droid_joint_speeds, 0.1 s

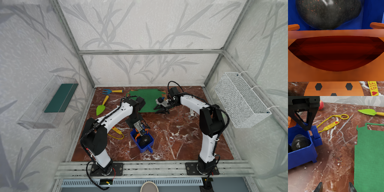R joints 19 114 86 -44 -62 -71, 347 -23 148, -16 89 -43, 98 18 0, 32. L joints -35 96 78 -73 5 110, 236 121 120, -7 -6 -100, -58 81 -1, 15. Camera -133 63 882, 65 0 -76, -1 -100 -1

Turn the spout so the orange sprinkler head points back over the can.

[0.00, 0.00, 0.00, 0.00, 0.00, 0.00, 0.65, 0.01, 0.07, -0.02, -0.01, -0.01, 0.00, 1.00]
